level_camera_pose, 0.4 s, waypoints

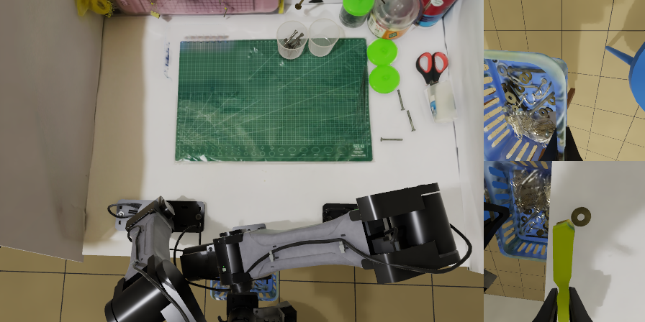R -18 806 -55, 11 99 -4, -12 5 99, 13. L -52 913 -167, 1 95 31, -2 31 -95, 3. Camera 844, -6 98 17, 100 6 0
R495702236511599496488505599013 L487728208501595531498531405003

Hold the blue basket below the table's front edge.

R497701242511599496488505599000 L487728208501595531499531405000
